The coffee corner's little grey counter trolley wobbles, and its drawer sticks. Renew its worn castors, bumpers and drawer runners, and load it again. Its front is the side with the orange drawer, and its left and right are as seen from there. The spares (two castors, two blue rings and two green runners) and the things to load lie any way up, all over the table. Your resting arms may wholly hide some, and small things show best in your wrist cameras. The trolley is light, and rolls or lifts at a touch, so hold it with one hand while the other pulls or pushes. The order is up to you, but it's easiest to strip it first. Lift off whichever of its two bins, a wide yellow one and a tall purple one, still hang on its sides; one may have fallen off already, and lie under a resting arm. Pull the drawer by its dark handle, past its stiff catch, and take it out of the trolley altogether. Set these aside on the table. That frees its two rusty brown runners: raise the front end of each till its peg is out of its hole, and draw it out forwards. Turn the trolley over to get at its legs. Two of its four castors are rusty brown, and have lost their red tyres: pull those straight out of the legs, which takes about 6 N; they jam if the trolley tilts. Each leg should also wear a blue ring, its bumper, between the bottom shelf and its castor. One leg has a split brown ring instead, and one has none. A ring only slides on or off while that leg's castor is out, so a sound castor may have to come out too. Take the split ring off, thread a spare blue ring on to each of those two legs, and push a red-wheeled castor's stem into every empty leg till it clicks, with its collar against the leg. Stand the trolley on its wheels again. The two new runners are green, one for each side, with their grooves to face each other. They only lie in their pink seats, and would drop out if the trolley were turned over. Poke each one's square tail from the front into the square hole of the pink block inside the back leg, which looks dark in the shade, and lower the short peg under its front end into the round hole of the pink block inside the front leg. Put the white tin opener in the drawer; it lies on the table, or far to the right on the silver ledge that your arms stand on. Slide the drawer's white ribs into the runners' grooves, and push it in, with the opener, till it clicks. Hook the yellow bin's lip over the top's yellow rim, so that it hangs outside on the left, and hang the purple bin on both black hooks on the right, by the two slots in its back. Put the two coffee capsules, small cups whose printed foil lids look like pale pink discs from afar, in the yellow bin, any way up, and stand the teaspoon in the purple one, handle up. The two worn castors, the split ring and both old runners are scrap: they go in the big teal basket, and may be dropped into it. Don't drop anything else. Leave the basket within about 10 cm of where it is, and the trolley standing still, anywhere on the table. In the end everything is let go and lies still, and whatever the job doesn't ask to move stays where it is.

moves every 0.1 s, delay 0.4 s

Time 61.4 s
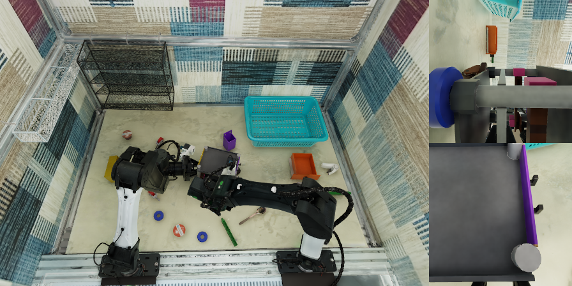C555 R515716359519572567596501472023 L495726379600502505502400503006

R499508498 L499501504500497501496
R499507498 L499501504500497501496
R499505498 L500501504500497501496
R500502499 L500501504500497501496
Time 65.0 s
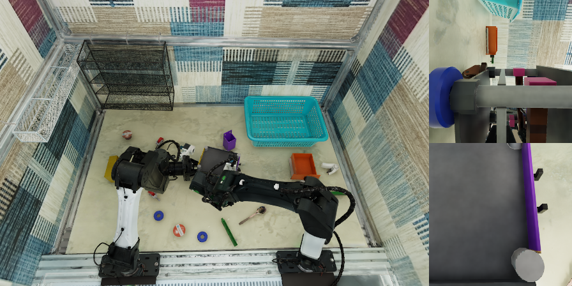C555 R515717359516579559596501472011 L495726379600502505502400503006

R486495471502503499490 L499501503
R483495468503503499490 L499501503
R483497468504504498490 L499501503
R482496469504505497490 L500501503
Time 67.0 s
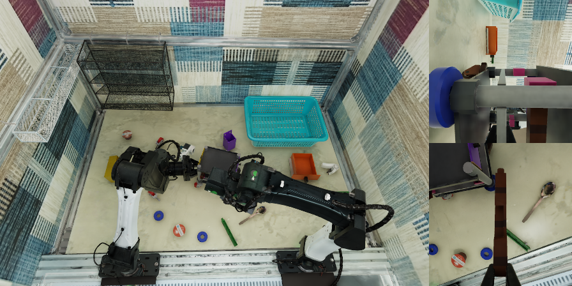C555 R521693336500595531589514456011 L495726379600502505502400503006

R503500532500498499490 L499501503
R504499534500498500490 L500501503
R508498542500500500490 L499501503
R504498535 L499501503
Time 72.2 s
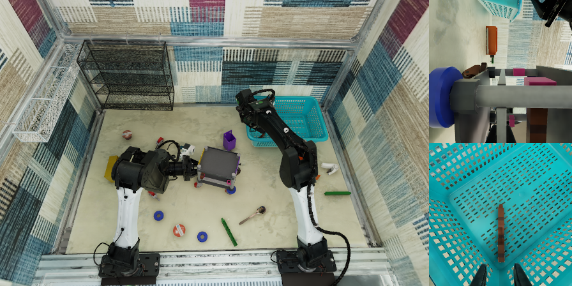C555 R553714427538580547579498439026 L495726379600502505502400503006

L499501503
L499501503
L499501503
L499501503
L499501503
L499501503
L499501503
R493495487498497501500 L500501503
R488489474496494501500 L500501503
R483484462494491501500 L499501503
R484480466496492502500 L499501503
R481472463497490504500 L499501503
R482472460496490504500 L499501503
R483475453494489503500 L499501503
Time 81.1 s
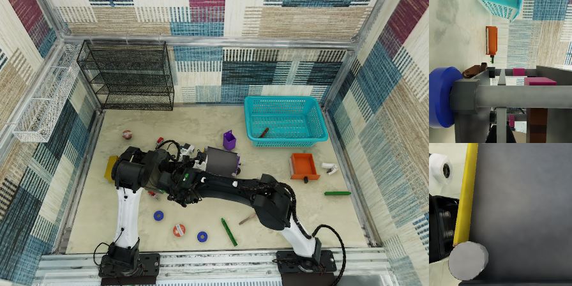C555 R490719365519573566596499473026 L495726379600502505502400503006

L499501503
L499501503
R500501499499500500474 L499501503
R500501499500500500474 L499501503
R500500500500500500490 L499501503
R500500500500500500490 L499501503
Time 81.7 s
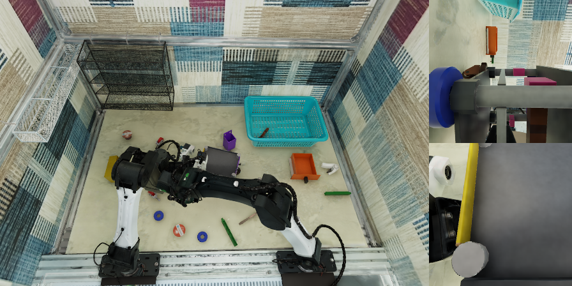C555 R490719365519573566596499473026 L495726379600502505502400503006

R500500499500500500490 L500501502
L500501502
L499501503
L499501503
L499501503
L499501502
L499501503
L499501503
L500501502
L500501502
L499501503
L499501503
L499501503
L499501502
R500498500497500500490 L499501503
R500496500495500501490 L499501503
R500494500493500501490 L500501502
R500492500491500502490 L499501503
R500491500490499502490 L499501503
R500491499490499502490 L499501503
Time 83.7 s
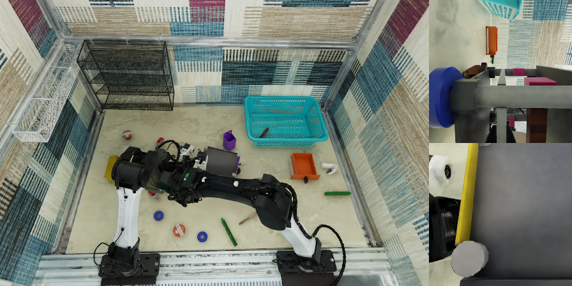C555 R490719365518573566596500473011 L495726379600502505502400503006

R498492494492498501490 L500501502
R497493488494498500490 L500501502
R496494483496497499490 L499501503
R497494480497497499490 L499501503
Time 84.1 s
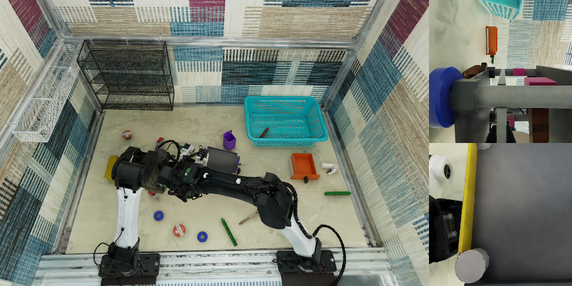C555 R490717366517578560596500472011 L495726379600502505502400503006

R495494470499497499490 L499501503
R494494463501497500490 L499501503
R494494458502497500490 L499501503
R496494457502498499490 L499501503
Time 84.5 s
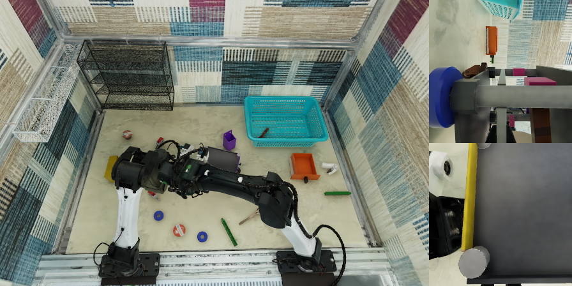C555 R490716363516581557596499473011 L495726379600502505502400503006

R499492458 L499501502
R502491458503501500490 L499501502
R504491469503502500490 L500501502
R510479468503495501490 L500501502
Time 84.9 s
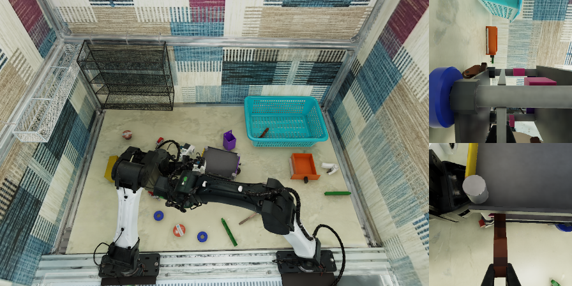C555 R488715350514581557598499478011 L495726379600502505502400503006

R515469465503488501490 L499501503
R520456459503481502490 L499501503
R519448455503476504490 L499501503
R524457476503479502490 L499501503
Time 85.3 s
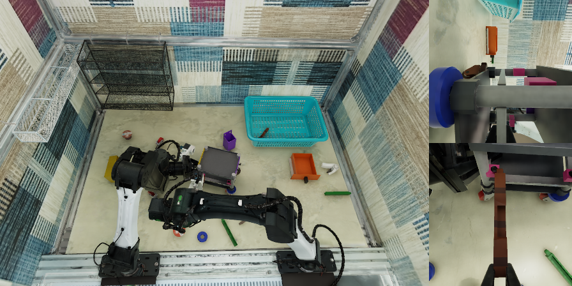C555 R488713338512581557598500479011 L495726379600502505502400503006

R530470497504484499490 L499501503
R531481512504489497490 L499501503
R527489523503493497490 L500501502
R522493531503496499490 L499501503
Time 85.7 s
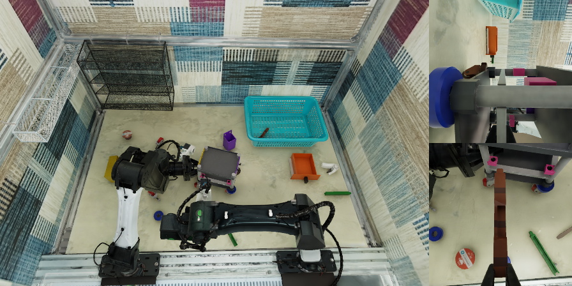C555 R495697324494581558600508499011 L495726379600502505502400503006

R521496535502498499490 L499501503
R511499525502497499490 L499501503
R508499525501497500490 L500501502
R508501528501498500490 L500501502
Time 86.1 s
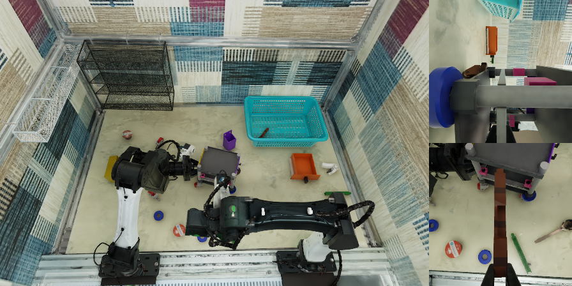C555 R508691329492580559600507505011 L495726379600502505502400503006

R513502535500499500490 L499501503
R508500528 L499501503
R506499527500498501490 L499501503
R507500529501498501490 L499501503
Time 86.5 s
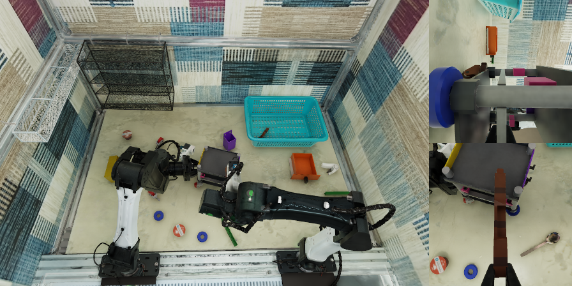C555 R516691338494580560600505503011 L495726379600502505502400503006

R512502535500499501490 L499501503
R507501528 L499501503
R505499529501498502490 L499501502
R505499532501498502490 L499501502
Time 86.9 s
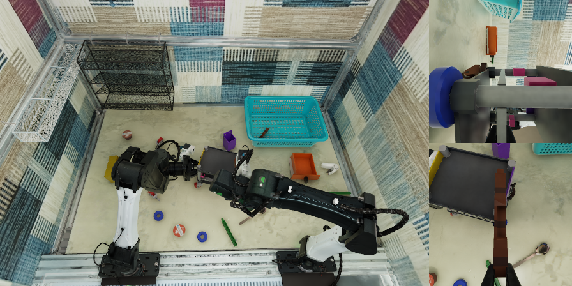C555 R523691348497580559600505499011 L495726379600502505502400503006

R511500539501500502490 L499501502
R506499531 L500501502
R503500531502498502490 L500501502
R504501534502498502490 L499501503
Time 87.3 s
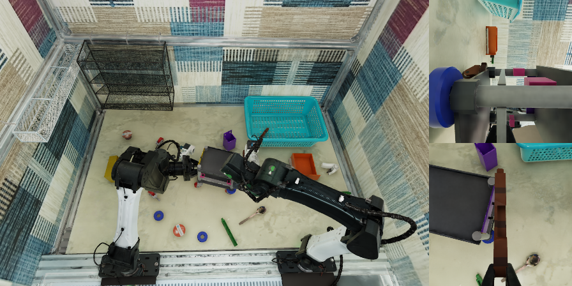C555 R530692357499581558600504495011 L495726379600502505502400503006

R509502542502500502490 L499501503
R504503536 L499501503
R500506537502500500490 L499501503
R499508542501501500490 L499501503
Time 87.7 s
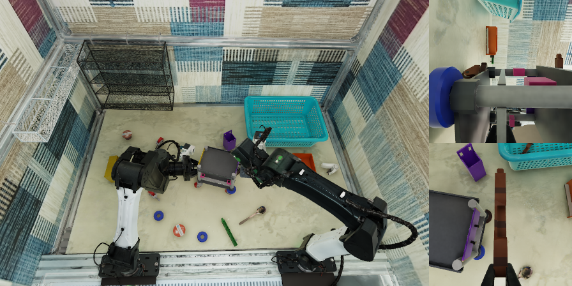C555 R536692366502582558599505491011 L495726379600502505502400503006

R503508549501503500490 L499501502
R501502543503502502490 L500501502
R497500544505502503490 L499501503
R496501547505503502490 L499501503
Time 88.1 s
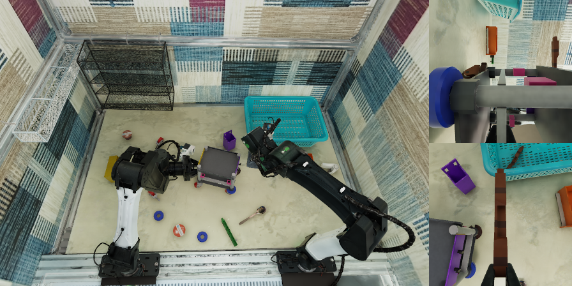C555 R543694374506582556599503485011 L495726379600502505502400503006

R497506555505506502490 L499501503
R497505547504505501490 L500501502
R497507546504506501490 L499501502
R497507549505507501490 L499501503
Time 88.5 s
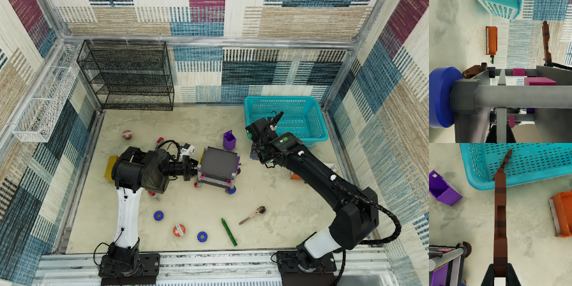C555 R547697384510583555598502479011 L495726379600502505502400503006

R499510556506510500490 L499501503
R500510547505509500490 L499501502
R501511546505510500490 L499501502
R503509548506511499490 L499501502
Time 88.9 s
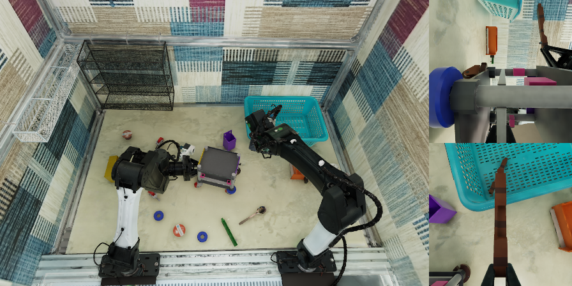C555 R548701394515584553596501472011 L495726379600502505502400503006

R505510553506513499490 L499501502
R505512544505511498490 L500501502
R505513537504510498490 L500501502
R505511532503509498490 L499501503
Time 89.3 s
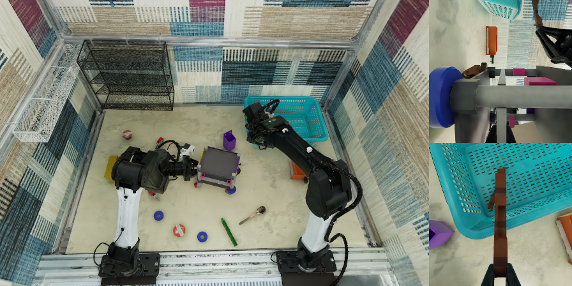C555 R549706405520583551593500463011 L495726379600502505502400503006

R504509532503509498490 L499501503
R505510529503508498490 L499501503
R505511524502507497490 L499501502
R505510520502506497490 L499501503
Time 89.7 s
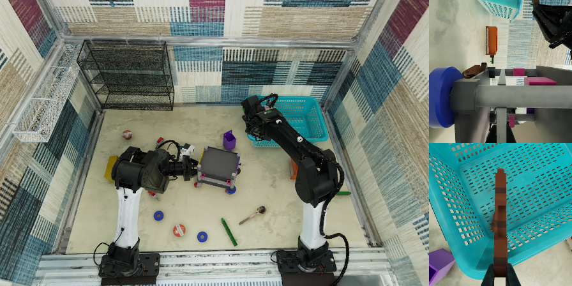C555 R550709415525582551589500455011 L495726379600502505502400503006

R504509520502505497490 L499501503
R504508519502505498490 L499501503
R504509520502505498490 L499501502
R504510519502504497490 L500501502
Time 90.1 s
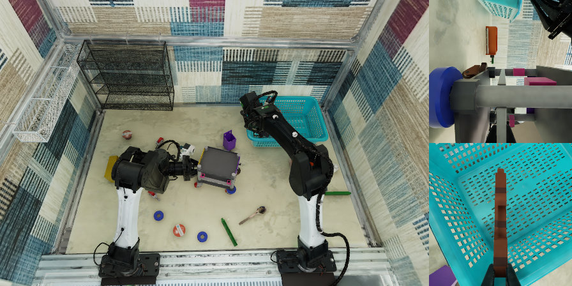C555 R551711421529582549586500450011 L495726379600502505502400503006

R504509516502504497490 L500501502
R503509513501503497490 L499501502
R502507512502502498490 L499501503
R502506512502502498516 L499501503
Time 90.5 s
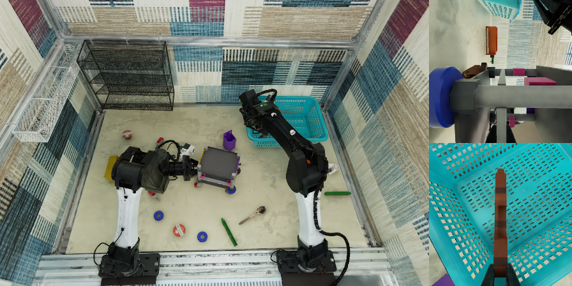C555 R552712424530582549585500447011 L495726379600502505502400503006

R502506512502502498516 L499501503
R502506512502502498514 L499501503
R502506510 L499501503
R501505506 L499501502
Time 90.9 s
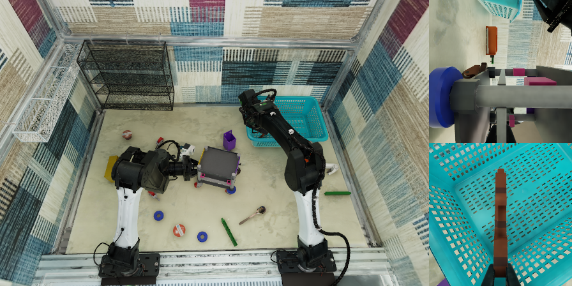C555 R552712424531582548584499446012 L495726379600502505502400503006

R500501504 L499501502
R499497504 L500501502
R498497503 L500501502
R499498502 L499501503
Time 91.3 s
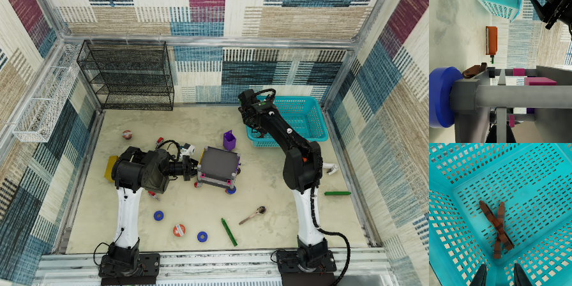C555 R553715426534581547584497445026 L495726379600502505502400503006

L499501503
L499501503
L499501502
L499501503
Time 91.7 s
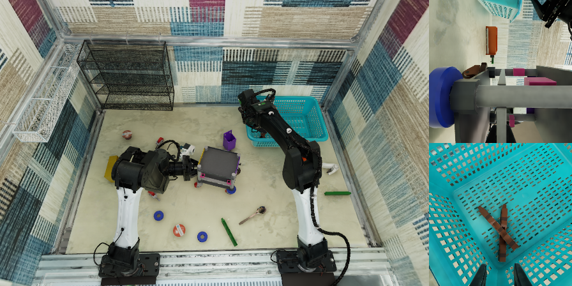C555 R553714427534580549583499445026 L495726379600502505502400503006

L499501502
L499501502
L499501502
L499501502
L499501502
L499501502
hold
L500500501500499500496
L500500500500500500496
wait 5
L501490500500501500496
L502480500
L506470502500505500496
L510461503500509499496
L516451505502514498496
L521443504504518496496
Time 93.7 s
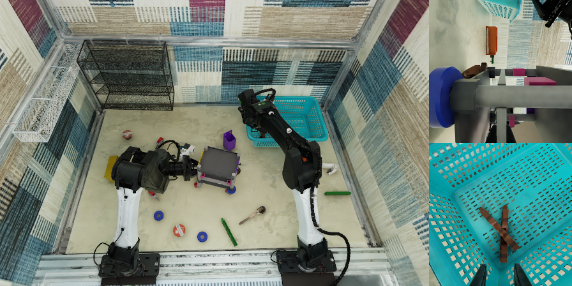C555 R553714427534580549583499445026 L495726379600502505502400503006

L516445501525515495496
L509451498544511493496
L502459495558507492496
L501461496567505491496
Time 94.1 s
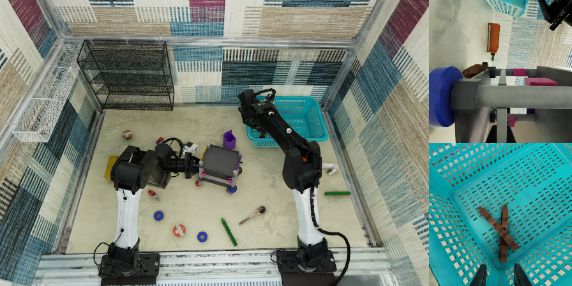C555 R553714427534580549583499445026 L499724382600504497504401511006

L501460498573504490496
L501460500577503489496
L502466506579499488496
L502470506578499488496
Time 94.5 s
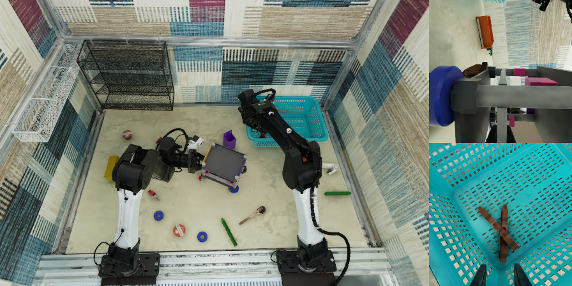C555 R553714427534580549583499445026 L501722381599503489500403478006

L501474505576499489496
L501476504574499489496
L501475504573499489496
L501474503574500489496
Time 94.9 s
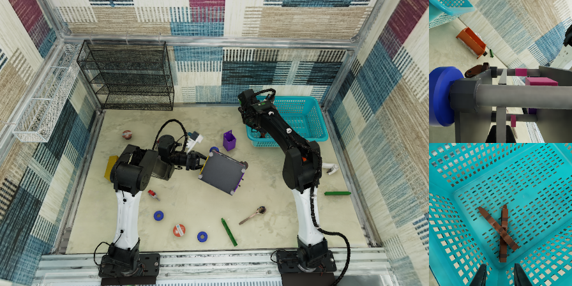C555 R553714427534580549583499445026 L501718380599502486490437423006

L501474503574500489496
L501474503575500489496
L501474503574500489496
L502475505577498489496
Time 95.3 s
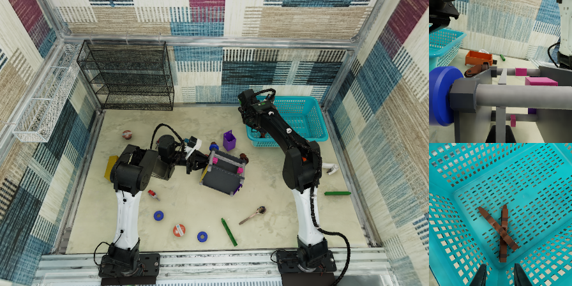C555 R553714427534580549583499445026 L501718381599502488488494401006

L502477510579495488496
L503478512578494487496
L502477511576494488496
L502477511575495488496
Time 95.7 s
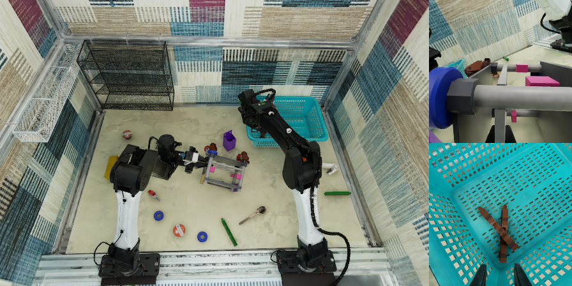C555 R553714427534580549583499445026 L501717378598501482484551415006

L502487507556497491496
L501497504537499494496
L501496503522499496496
L501498503515499497496
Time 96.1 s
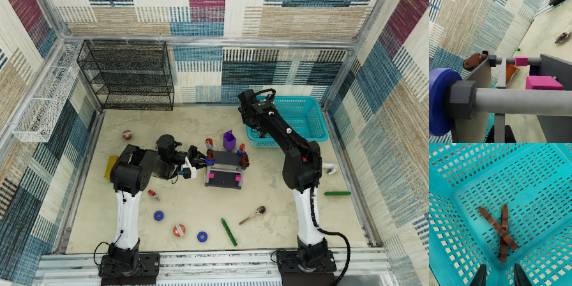C555 R553714427534580549583499445026 L501717381599502488494594466006

L501496503510499497496
L501499503508499497496
L501498503504499498496
L501499504
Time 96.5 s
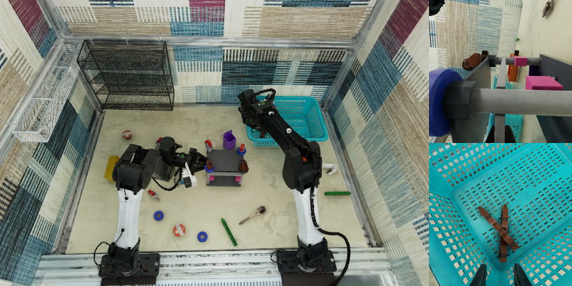C555 R553714427534580549583499445026 L501721381599502488497600491006

L501499505
L501501506497498500496
L501501506497498500496
L501502505497498500496
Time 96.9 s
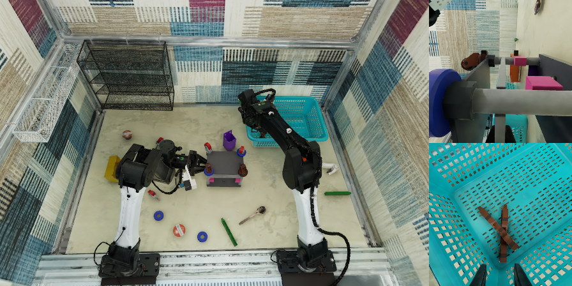C555 R553714427534580549583499445026 L501724380599501487499600500006

L501505505497498500496
L501507505497497500496
L501507505497497501496
L501506505497496501496
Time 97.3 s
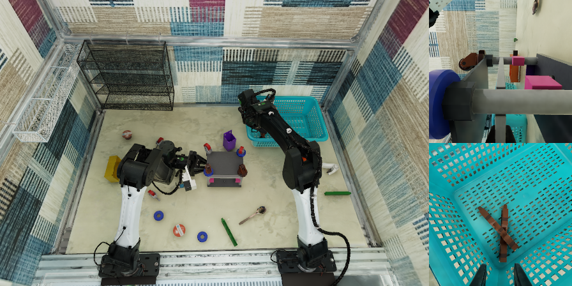C555 R553714427534580549583499445026 L501725380599500486500600500006

L501507505497496501496
L501506505497496501496
L501507505497496501496
L501507505497496501496
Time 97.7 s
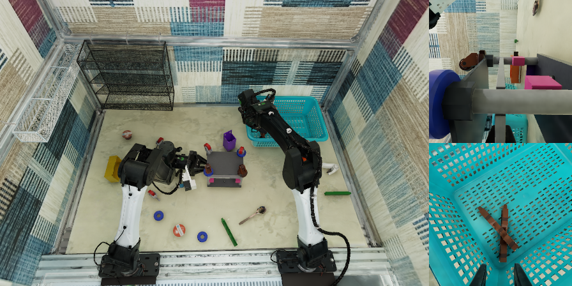C555 R553714427534580549583499445026 L501725380599500485500600500006

L501507505497496501496
L501507505497496501496
L501506505497496501496
L501507505497496501496
L501507505497496501496
L501507505497496501496
L501507505497496501496
R493493488497493500514 L501507503497496501496
R487486476494487500514 L501507501497497501496
R486483475494486500508 L501507501497497501496
R483471472495483501500 L501507501497497501496
R479468468494480501500 L501507501497497501496
R482477471494483500500 L501507501497497501496
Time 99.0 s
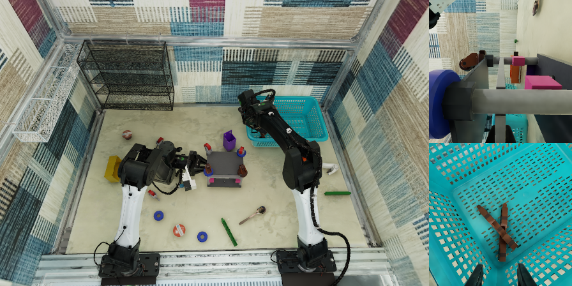C555 R553716424533582546585496448039 L501725380599500485500600500006

R481479468492481499500 L501507501497497501496
R481480465491480499500 L501507501497497501496
R484485469492483499500 L501507501497497501496
R483481466492481500500 L501507501497497501496
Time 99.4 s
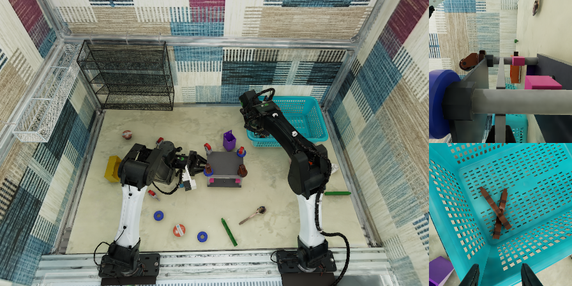C555 R549708417525585546592494461039 L501725380599500485500600500006

R483479463491480500500 L501507501497497501496
R486483469492483500500 L501507501497497501496
R483482465491481499500 L501507501497496501496
R482481462490479499500 L501507501497497501496
